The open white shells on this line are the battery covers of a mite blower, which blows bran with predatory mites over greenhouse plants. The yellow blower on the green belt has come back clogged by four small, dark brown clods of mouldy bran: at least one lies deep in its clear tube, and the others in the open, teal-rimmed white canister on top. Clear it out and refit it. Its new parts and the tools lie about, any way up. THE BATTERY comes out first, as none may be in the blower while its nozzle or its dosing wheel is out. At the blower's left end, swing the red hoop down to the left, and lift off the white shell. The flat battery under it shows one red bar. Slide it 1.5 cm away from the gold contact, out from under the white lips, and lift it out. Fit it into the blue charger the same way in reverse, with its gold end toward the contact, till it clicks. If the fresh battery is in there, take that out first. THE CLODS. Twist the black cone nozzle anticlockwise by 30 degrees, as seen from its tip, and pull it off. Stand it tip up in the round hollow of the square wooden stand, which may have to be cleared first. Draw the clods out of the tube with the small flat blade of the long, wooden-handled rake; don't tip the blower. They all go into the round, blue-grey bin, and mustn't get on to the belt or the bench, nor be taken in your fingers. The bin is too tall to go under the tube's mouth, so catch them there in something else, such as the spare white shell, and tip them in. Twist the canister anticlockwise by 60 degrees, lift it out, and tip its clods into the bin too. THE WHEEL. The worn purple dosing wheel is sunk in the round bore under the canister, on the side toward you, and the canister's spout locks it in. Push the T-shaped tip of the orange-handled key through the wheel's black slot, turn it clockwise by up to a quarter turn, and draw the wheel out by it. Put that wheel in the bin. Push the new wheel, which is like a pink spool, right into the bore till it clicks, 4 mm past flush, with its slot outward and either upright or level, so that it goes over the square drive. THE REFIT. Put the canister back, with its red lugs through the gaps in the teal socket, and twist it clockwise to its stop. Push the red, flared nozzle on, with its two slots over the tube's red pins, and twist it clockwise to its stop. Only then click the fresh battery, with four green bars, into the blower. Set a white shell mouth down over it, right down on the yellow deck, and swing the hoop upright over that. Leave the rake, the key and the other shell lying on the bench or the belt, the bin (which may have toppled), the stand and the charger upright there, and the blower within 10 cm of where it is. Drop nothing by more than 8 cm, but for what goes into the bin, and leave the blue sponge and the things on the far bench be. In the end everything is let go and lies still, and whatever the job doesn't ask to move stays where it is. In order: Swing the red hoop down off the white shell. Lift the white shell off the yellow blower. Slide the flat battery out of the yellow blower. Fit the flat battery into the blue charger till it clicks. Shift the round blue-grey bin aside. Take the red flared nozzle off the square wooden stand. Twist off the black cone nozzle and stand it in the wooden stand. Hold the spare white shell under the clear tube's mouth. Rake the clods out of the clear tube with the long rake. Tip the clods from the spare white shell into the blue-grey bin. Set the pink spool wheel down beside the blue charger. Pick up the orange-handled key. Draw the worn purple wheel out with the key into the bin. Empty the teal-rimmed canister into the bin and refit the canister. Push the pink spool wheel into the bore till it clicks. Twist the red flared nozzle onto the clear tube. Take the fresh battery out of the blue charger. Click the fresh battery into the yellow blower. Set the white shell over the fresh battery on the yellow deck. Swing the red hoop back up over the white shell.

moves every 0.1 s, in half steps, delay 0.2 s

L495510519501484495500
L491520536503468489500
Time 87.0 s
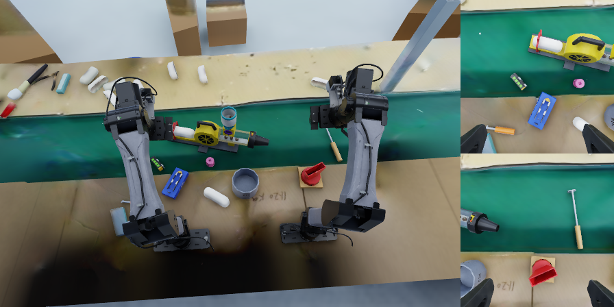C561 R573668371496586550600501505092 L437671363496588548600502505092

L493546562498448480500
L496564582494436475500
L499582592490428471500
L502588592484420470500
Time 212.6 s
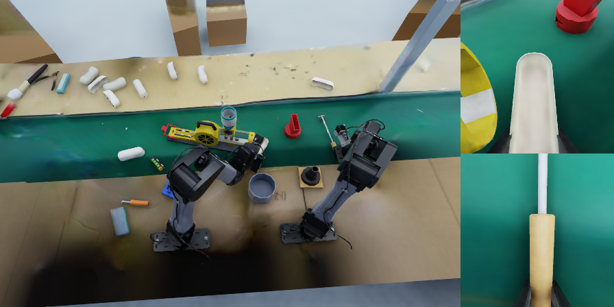C561 R611748381494595530598500519018 L525742382544559568584500446035

hold
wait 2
R494486494497500502490
R490472487493500504490
R487456489496496505490
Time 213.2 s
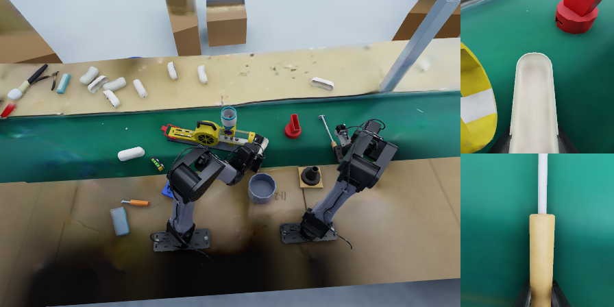C561 R611748381494595530598500519018 L525742382544559568584500446035

R490444495498492504490
R480430505507470503490
R468422510512450504490
R447418509515430505490
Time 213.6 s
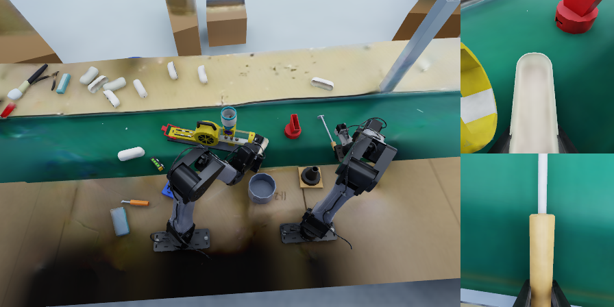C561 R609742379492596528598502521018 L525742382544559568584500446035

R433416510516416507490
R425428503511410503490
R421442496507408500490
R422466486498408497490
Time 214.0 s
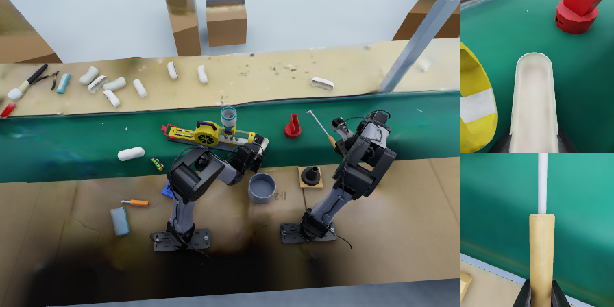C561 R605732379486594530590499545018 L525742382544559568584500446035

R428482481493410492490
R435494481490414492490
R442506481487418489490
R449510489485432490490
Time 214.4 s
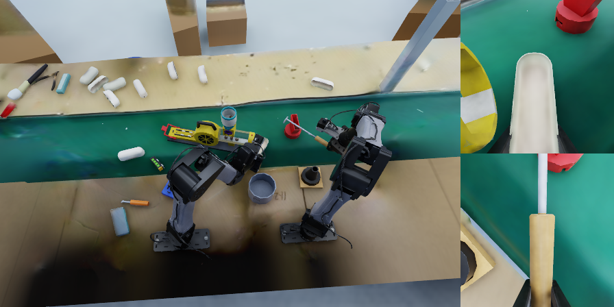C561 R593726379477595522557495582018 L525742382544559568584500446035

R453516496486446492490
R453522500486468497490
R453528500487482501490
R467524499488492503490
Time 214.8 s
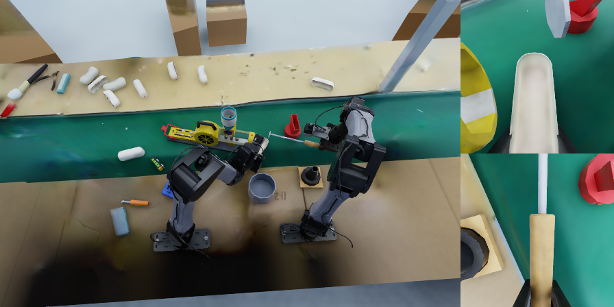C561 R584725379478597513527494596018 L525742382544559568584500446035

R481524495489498504490
R493524492489502504490
R496524493489502504490
R496524493489502504490
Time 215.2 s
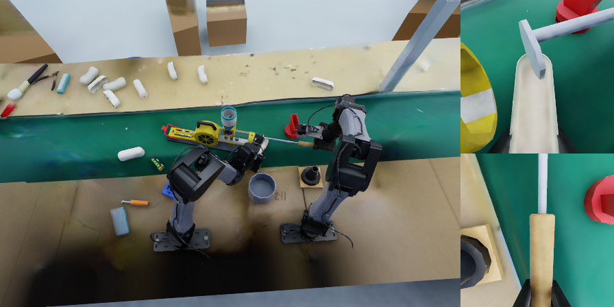C561 R580725380478597511520494598018 L525742382544559568584500446035

R496524493489502504490
R496520493489502504490
R497512495492502502490
R497504495
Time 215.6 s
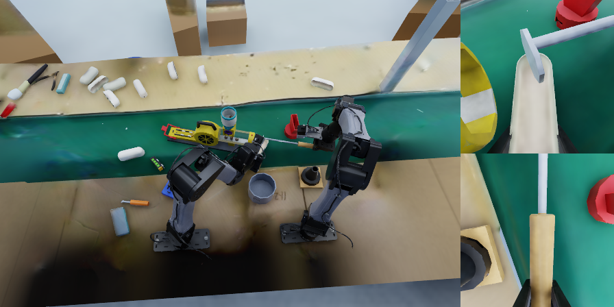C561 R580727379477597508521497598018 L525742382544559568584500446035

R498498497
R498498497
R498498497
hold
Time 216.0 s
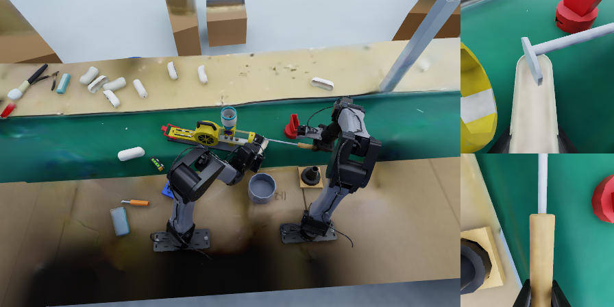C561 R580728379476597507522499598018 L525742382544559568584500446035

hold
hold
hold
hold
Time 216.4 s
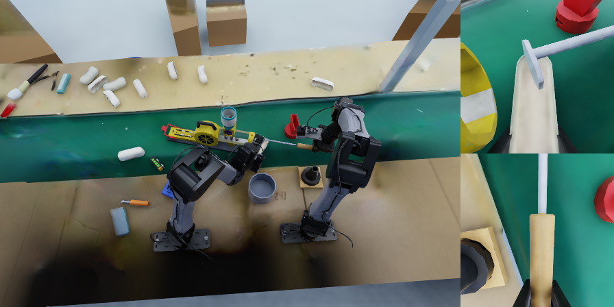C561 R579728378476597506522500598018 L525742382544559568584500446035

hold
R491498493488500503490
R482498485475500506490
R476496491467498508490
R474496492465498507490
R479498503471498506490
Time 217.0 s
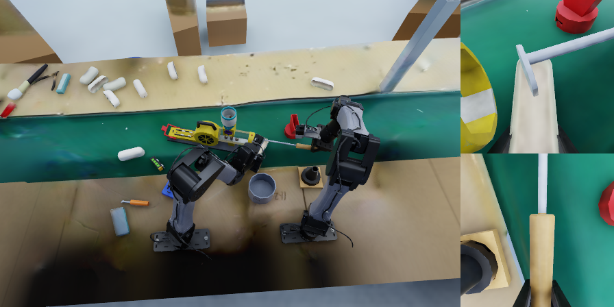C561 R578728378475597501521504598018 L525742382544559568584500446035

R483500510477496504490
R490500503485498502490
R495498496489500502490
R500496488493500500490
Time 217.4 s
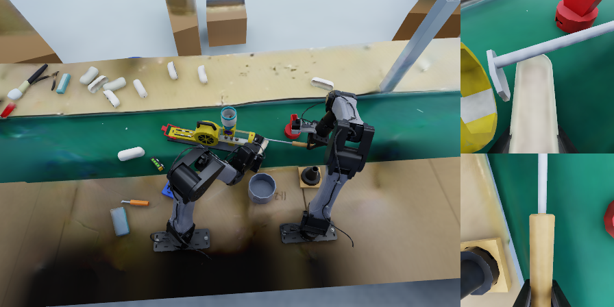C561 R574729382472595487518518597018 L525742382544559568584500446035

R501496490
R501498495
R501498495
R502498496
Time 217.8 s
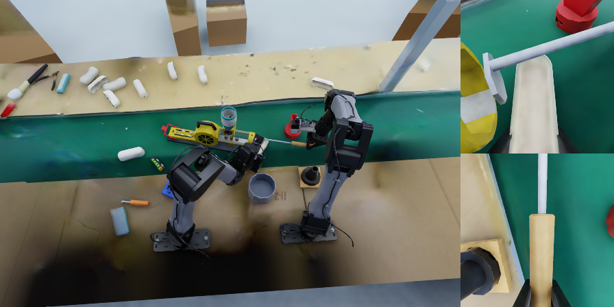C561 R574729381472595485518521596018 L525742382544559568584500446035

hold
hold
hold
hold
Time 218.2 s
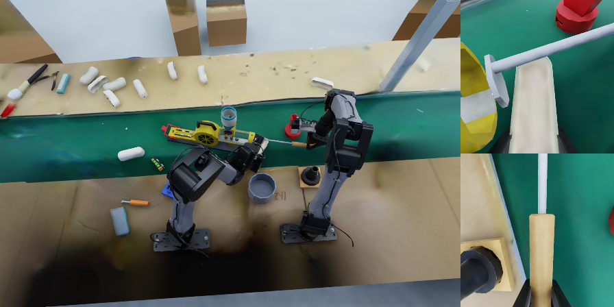C561 R574728381472595484518522596018 L525742382544559568584500446035

R494502501
R488502503
R488502503
R485502502
R484502505
R486502504
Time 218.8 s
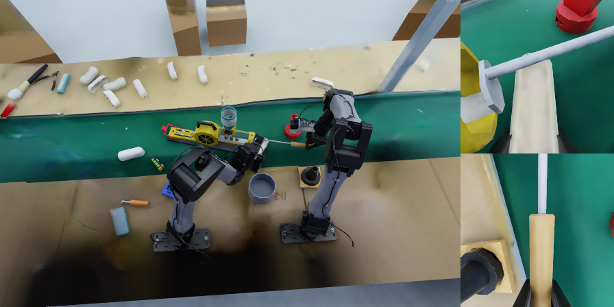C561 R573728381472595483518522596018 L525742382544559568584500446035

R484502505
R483502506
R485502507502502503490
R484500508503502505490
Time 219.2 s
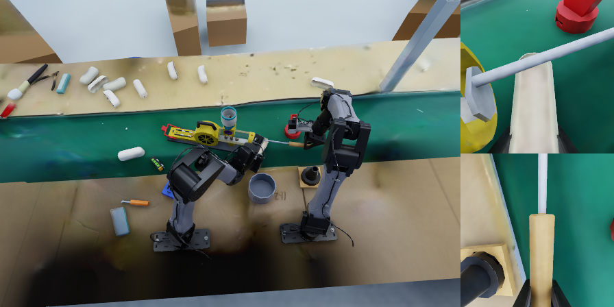C561 R571728381472595483518523596018 L525742382544559568584500446035

R482500509502502508490
R482500509503502510490
R482500509503502510490
R485498507504502507490
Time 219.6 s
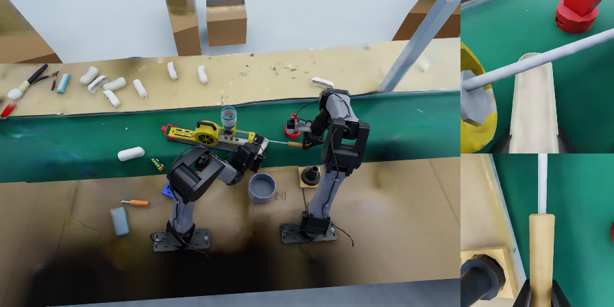C561 R570728381472594482518523596018 L525742382544559568584500446035

R488498507504502507490
R488500507504502507490
R488500507504502507490
R490500506503502505490
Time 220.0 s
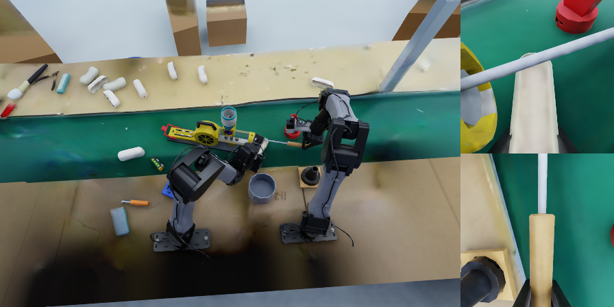C561 R569728381471594482518523596018 L525742382544559568584500446035

R492500507
R496502505
R499502505
R500502504
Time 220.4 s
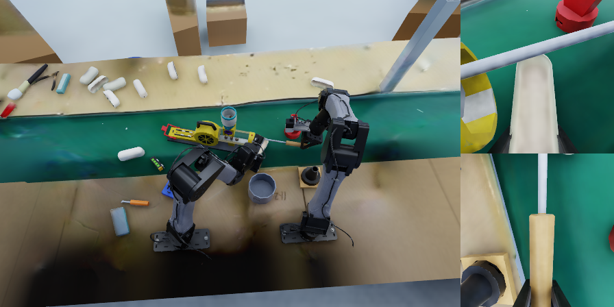C561 R568728382469593483518523596018 L525742382544559568584500446035

hold
hold
hold
R491502501501500502490 L493502500
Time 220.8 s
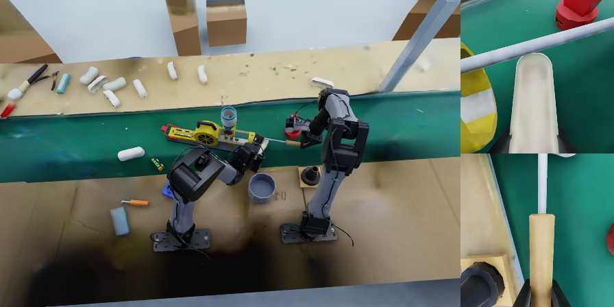C561 R568728382468593484518523596018 L525742382544559568584500446035

R482504501501500506490 L486506499
R472504503502500508490 L478508499
R467506503501500509490 L473510498
R459504506501500509490 L478504499
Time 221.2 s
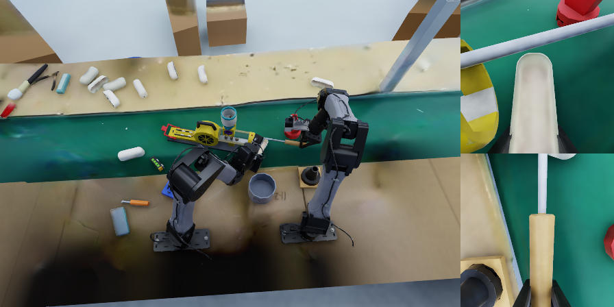C561 R567728383468594485518522596018 L524743382543560568584500446035

R452502506501500509490 L481502500
R446502507499502510490 L479502501
R443502506499502510490 L477502500
R443502506499504510490 L477502500
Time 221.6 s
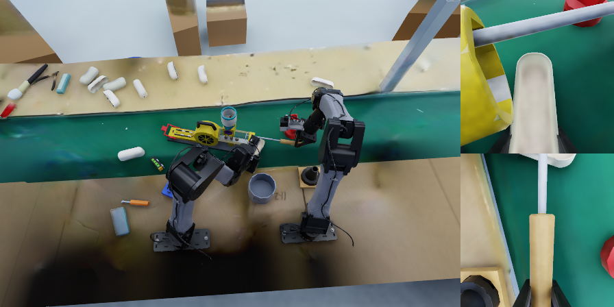C561 R562729384467593486516521596018 L521744382543560568585499447035

R444500508499504510490 L477502500
R444500508499504510490 L480502498
R442502509499502510490 L483502499
R443502511499502510490 L485502498
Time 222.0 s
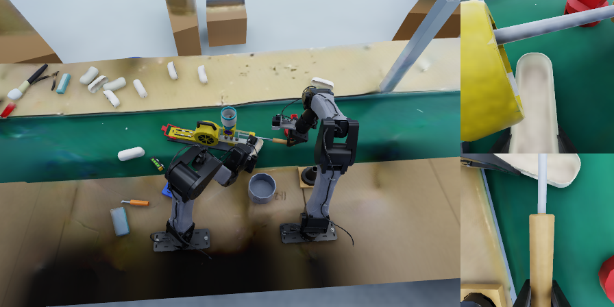C561 R555729385467593486516521597018 L520744383545559567584498446035

R444500512499502510490 L485502498
R445498514501502509490 L485502498
R445494517502502511490 L485500498
R446492519503500510490 L486502497
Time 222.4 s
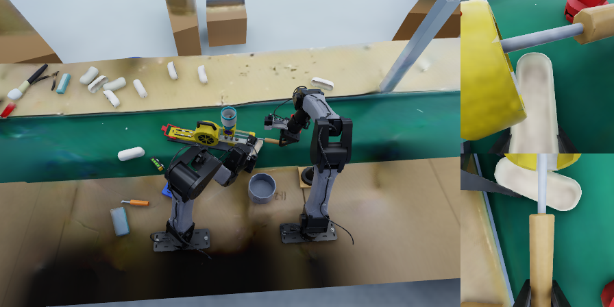C561 R547730386465592485517522596018 L519744383545559567584498446035

R447492520503500510490 L489502497
R461492517505500509490 L492500498
R473490514504500507490 L495502499
R487494513502500499490 L496502498
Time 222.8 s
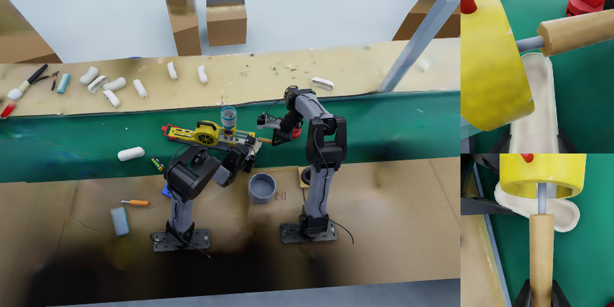C561 R539731387463592485517523596018 L518744383545559568584499445035

R490498511499500491490
R495504510499500482490
R502508503496500474490
R512508500496502477490
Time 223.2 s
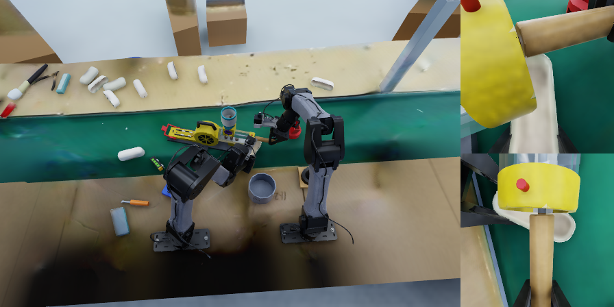C561 R537731389463592485517522596018 L518744383545559568584499445035

R514504501495502484490
R515500498496502489490
R513498499497500490490
R515500498497500490490
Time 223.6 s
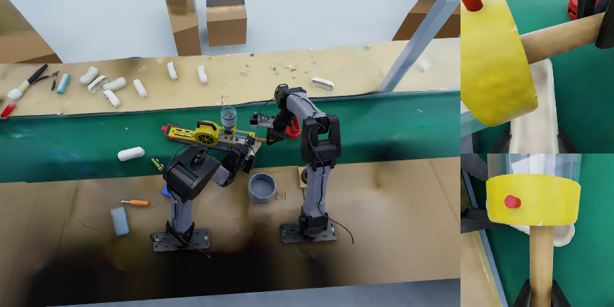C561 R535732389470594485518521596018 L517744383544559568584500446035

R515500498497500490490
R514502496498500492490
R512504497498500492490
R510504497499500494490
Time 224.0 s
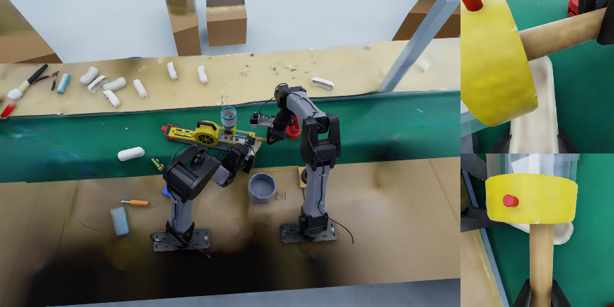C561 R536731390470594484518522596018 L517744383544559568584500446035

R510504497
R508504498
R508504498
R508504498
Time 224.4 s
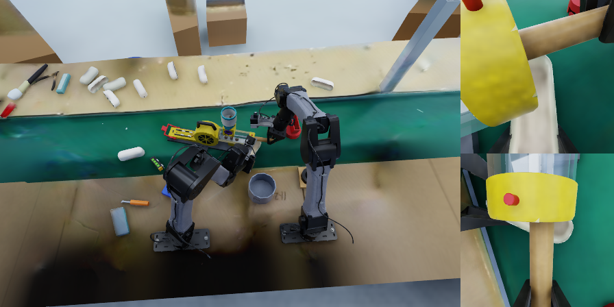C561 R536731389471594484518522596018 L517744383544559568584500446035

R508504498
R508504498
R508504498
R506504499
R505504497
R505504497
R505504497
R503504498
R503504498
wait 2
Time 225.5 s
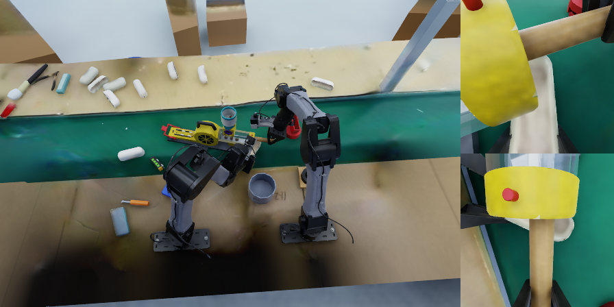C561 R536731389472595484518522596018 L517744383544559568584500446035

hold
R511502496
R522502494499498498490
R532502490
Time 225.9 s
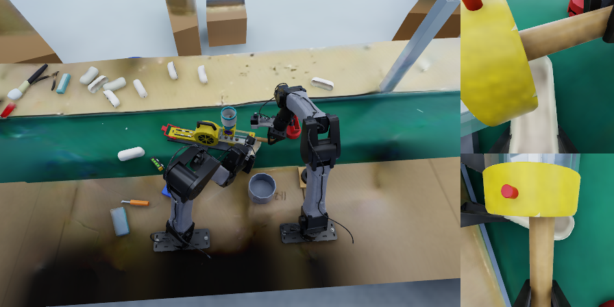C561 R537732389473595484518522596018 L517744383544559568584500446035

R539502488498498497490
R546500487
R547494488
R546492491502498499490
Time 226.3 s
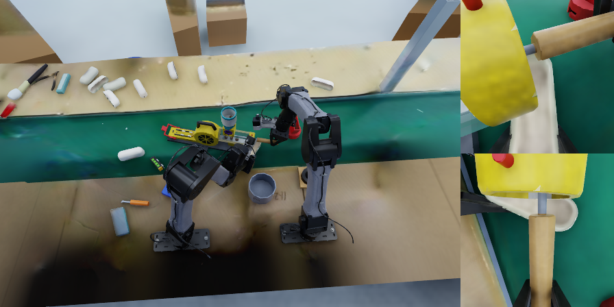C561 R540733388475595482518523596018 L517744383544559568584500446035

R547488493
R545484494507498500490
R544482495507498500490
R545478497507498500490
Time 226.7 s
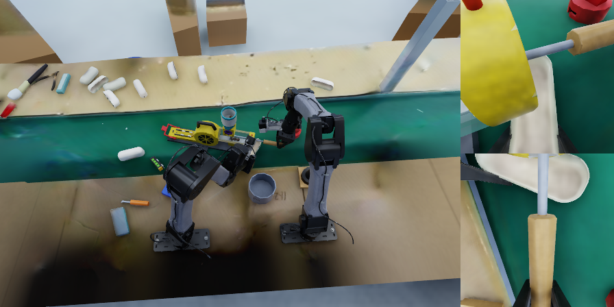C561 R547735386478595479519525595018 L517744383544559568584500446035

R543474498510498501490
R543474498510500501490
R543474498512500500490
R542472500513500502490
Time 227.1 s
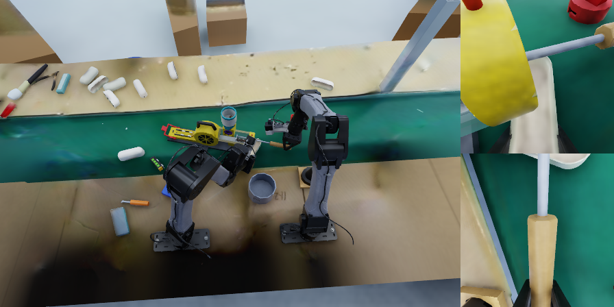C561 R554736384480595477519527594018 L517744383544559568584500446035

R540472501513500502490
R534474503513500502490
R526474505513500502490
R520474506513500502490
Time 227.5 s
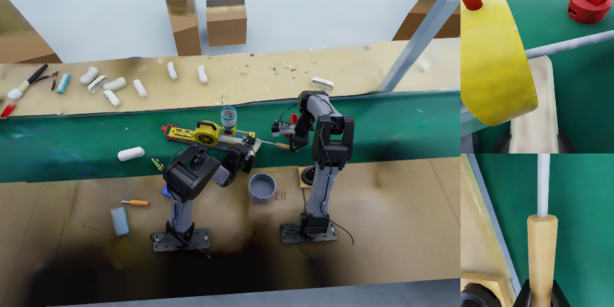C561 R560735382481595476519527594018 L517744383544559568584500446035

R520474506514500503490
R522474505513502502490
R524474504513502502490
R523474507513502502490
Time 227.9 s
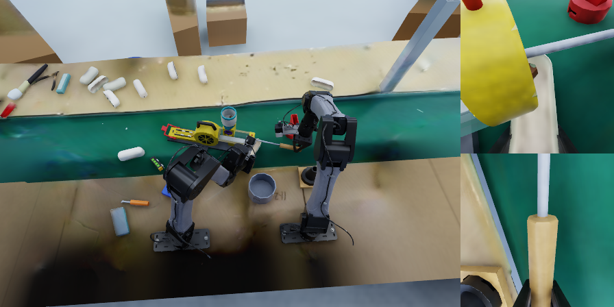C561 R564735382482595476519528594018 L517744383544559568584500446035

R523474507513500502490
R525474506513500502490
R525474506513500502490
R523474507514502501490
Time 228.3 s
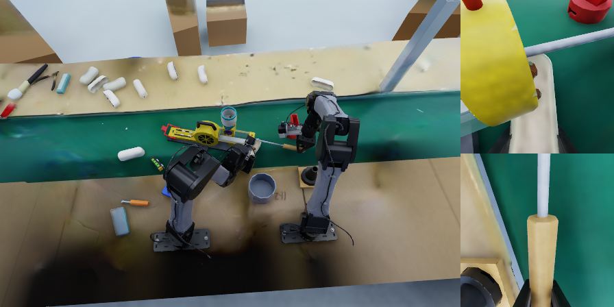C561 R567735381483595475520528594018 L517744383544559568584500446035

R521476508514502501490
R515476510515502502490
R510476513515502502490
R506476513515502502490
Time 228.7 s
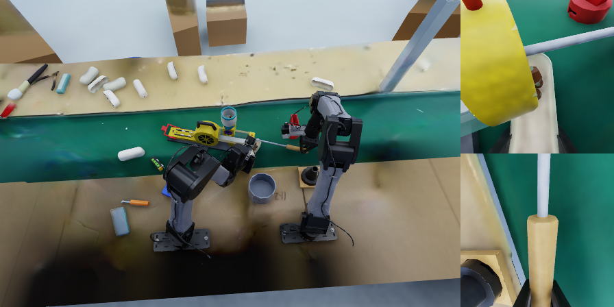C561 R570735380483595475520528594018 L517744383544559568584500446035

R504476514515502502490
R504476514515502502490
R502476515515502502490
R499478514514502503490
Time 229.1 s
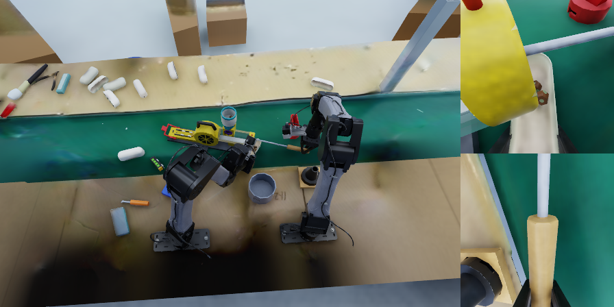C561 R571735380484595475520528594018 L517744383544559568584500446035

R489482516512502509490
R480488514510500513490
R479492512507500512490
R480496510504500511490
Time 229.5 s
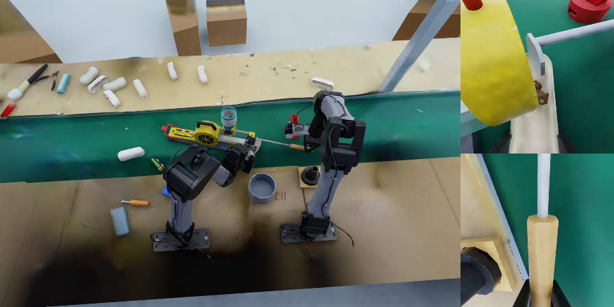C561 R574733380488597478522524594018 L517744383544559568584500446035

R485496507503500510490
R489496504502500508490
R492498502
R497498502
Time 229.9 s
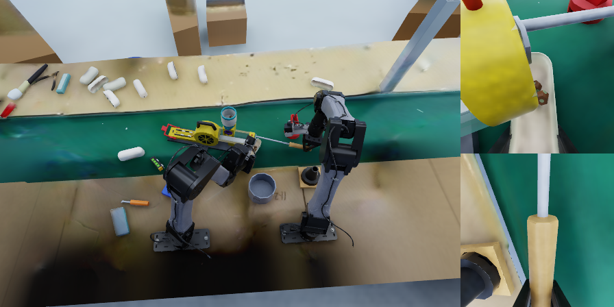C561 R572732381484597480522523595018 L517744383544559568584500446035

hold
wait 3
R507498500502498508490
R517498497504498514490
R529498494504500514490
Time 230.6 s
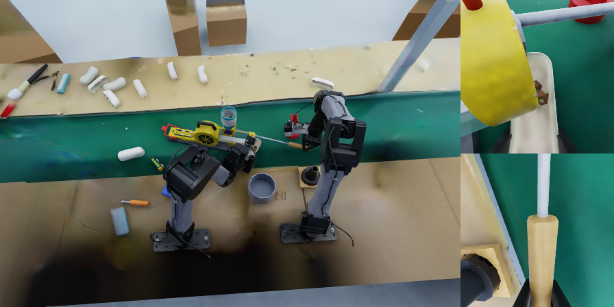C561 R572732381483597481521523595018 L517744383544559568584500446035

R539500491501500509490
R527500491 L509498499
R514502492 L515498498
R505502492 L522494498
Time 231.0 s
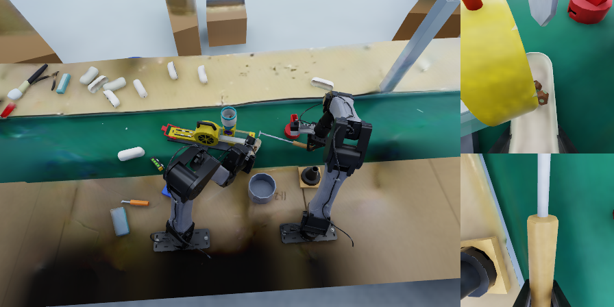C561 R575732381476596484521522595018 L517744383544559568584500446035

R504502491 L528492497
R505502492495498496490 L534490494
R505502492495500496490 L537486492
R505502492495500496490 L535486493499504494490
